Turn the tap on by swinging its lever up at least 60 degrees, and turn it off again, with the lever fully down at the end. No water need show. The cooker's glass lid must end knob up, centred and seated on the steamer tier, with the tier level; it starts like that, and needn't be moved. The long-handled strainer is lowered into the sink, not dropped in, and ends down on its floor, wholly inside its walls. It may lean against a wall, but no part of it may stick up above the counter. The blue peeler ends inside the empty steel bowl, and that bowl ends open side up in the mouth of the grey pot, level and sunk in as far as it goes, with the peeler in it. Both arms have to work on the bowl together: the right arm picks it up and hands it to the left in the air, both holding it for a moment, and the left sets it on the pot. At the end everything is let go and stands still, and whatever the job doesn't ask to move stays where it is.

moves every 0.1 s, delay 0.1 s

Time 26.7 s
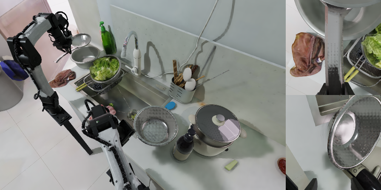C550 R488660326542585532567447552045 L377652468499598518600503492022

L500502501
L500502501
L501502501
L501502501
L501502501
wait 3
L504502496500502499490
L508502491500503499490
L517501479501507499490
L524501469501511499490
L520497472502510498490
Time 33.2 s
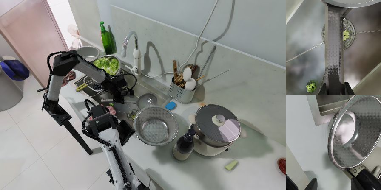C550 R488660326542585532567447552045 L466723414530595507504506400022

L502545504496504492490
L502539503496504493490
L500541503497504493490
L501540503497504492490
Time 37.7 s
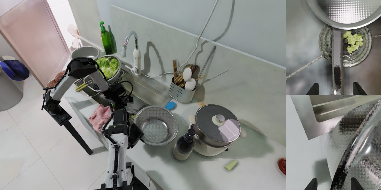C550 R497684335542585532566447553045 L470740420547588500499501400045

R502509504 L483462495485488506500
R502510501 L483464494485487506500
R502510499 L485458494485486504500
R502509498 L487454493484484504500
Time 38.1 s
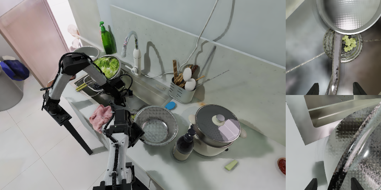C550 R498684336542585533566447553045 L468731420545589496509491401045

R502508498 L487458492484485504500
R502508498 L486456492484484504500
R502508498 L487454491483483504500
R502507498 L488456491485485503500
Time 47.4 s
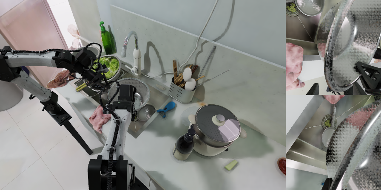C550 R481666361498586551497449586011 L455655388565574483571433480045

L510525502502496502500
L508527501501496504500
L505524502501496504500
L504523502501496504500
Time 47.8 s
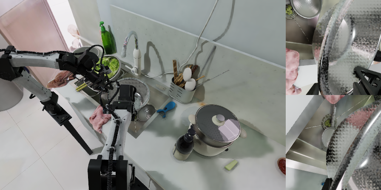C550 R481666361498586551497449586011 L459657388566573484571432480045

L503523502501496504500
L503524502501496504500
L501524502501496504500
L500522502501497504500
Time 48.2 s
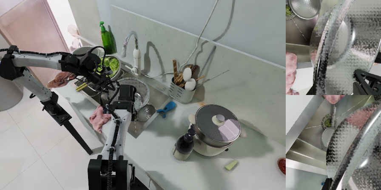C550 R481666361498586551497449586011 L461659387567573484570432480045

L499521502501497504500
L498520503501497505500
L497519503501497505500
L497519503501497505500
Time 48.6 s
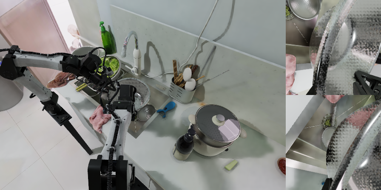C550 R481666361499586551497449586011 L462660388567573484570432480045

L496518502501497505500
L496518502501497505500
L496516502501497504500
L497510502500498503460
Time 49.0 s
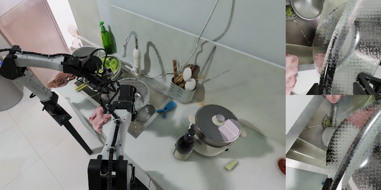C550 R481666360499586551497449586011 L461664388564575486573434481035

L499504502500498501460
L500500501500499500476
R498500499 L501497500501501499483
R498500499 L501497500501502498483
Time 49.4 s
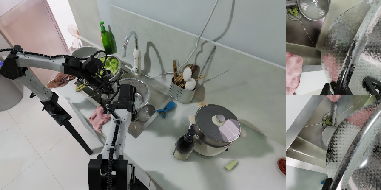C550 R482666361500586551496449586011 L461665388563577488575436484017

R498500499 L501497500501502498484
R498500499 L501497500
R498500499 L501497500
R498500499 L501497499
R498500499 L501497499
R498500499 L501497499
R498500499 L501498499
R498500499 L501497499
R498500499 L500497499
R498500499 L500497499
R498500499 L500498499
R498500499 L500498499
R498500499 L500498499
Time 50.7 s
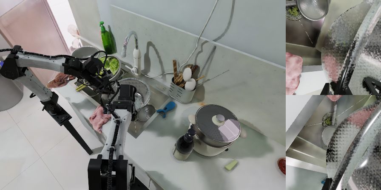C550 R482666361500586551496449586011 L461665388563576487575435483017

R498500499 L500497499
R498500499 L500497499
R498500499500500501531 L500497499
R498500499500500501531 L500498499
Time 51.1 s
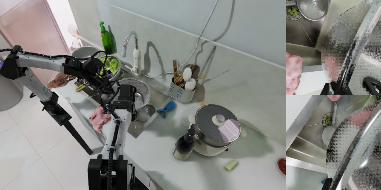C550 R481666361498586551497449586018 L460666388563576488574436481014

R501501500500500499521 L501496499499499499486
R505504500499500496500 L501496501496495501488
R506505500498500495500 L501497501495494501488
R506505500498500495500 L501497501495494501488
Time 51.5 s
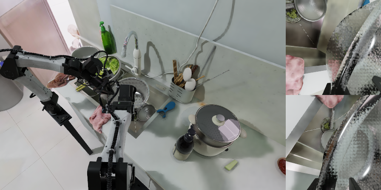C550 R480665360495585553499447585040 L460665388564576487572435475013

R507502498498500495500 L501497501496494501490
R506499496498500496500 L501497501496495501490
R505490491498500496500 L501497501497496501490
R504482486498500497500 L501497501498497500490
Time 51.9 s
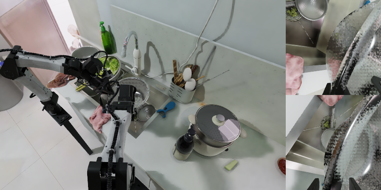C550 R481664360497585552499447585040 L460666388563576486574435481013

R508475480498502498500 L502497501
R512472475498505500500 L502496501
R520477474497510502500 L502496501
R524483476495514505500 L502496501
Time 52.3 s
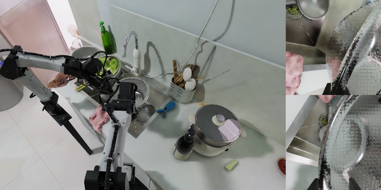C550 R484655357500583555504445583040 L460665388563576486574435482013

R527490478494517508500 L502498501
R528493481494519510500
R527496484495520512500
R525497487495521513500
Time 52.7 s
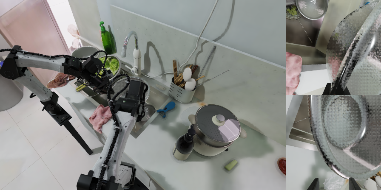C550 R496650354507584553524447581040 L461665388564576486574435482013

R524500490495521514500
R524501492495521514500
R523503494495522514500
R522504496496522514500
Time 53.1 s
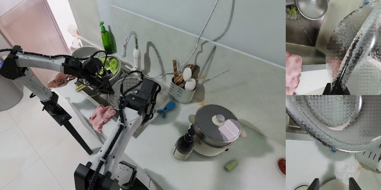C550 R507649353511586550548451573040 L461665388564576486574435482013

R521506498496522514500
R522507499496523514500
R521508501496523514500
R521509502496524514500
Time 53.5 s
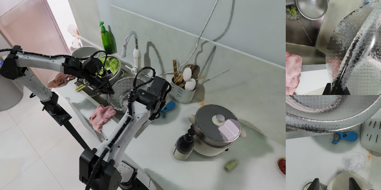C550 R517649354514588545568458561040 L461665388564576486574435482013

R519511503496524514500
R519512504496525513500
R519513505496525513500
R520514505496526512500
